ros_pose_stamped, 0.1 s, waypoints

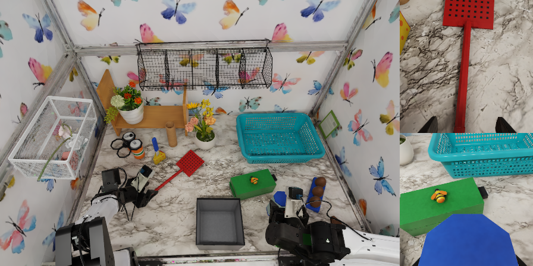R 170 -212 151, 88 -1 -47, -5 -100 -6, 62. L 283 260 62, 52 -55 -66, -71 -71 3, 54. Camera -132 63 886, 65 -1 -76, -2 -100 -1
right_pose: {position: {x: 0.1699, y: -0.2118, z: 0.1507}, orientation: {x: -0.858, y: 0.036, z: -0.512, w: 0.015}}
right_gripper: {position: 0.0615}
left_pose: {position: {x: 0.2834, y: 0.2603, z: 0.0620}, orientation: {x: 0.844, y: -0.341, z: 0.377, w: 0.171}}
left_gripper: {position: 0.0543}

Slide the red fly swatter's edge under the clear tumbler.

right_pose: {position: {x: 0.1758, y: -0.2126, z: 0.1621}, orientation: {x: -0.820, y: -0.005, z: -0.572, w: -0.008}}
right_gripper: {position: 0.0206}
left_pose: {position: {x: 0.2864, y: 0.2579, z: 0.0542}, orientation: {x: 0.821, y: -0.366, z: 0.396, w: 0.190}}
left_gripper: {position: 0.0534}
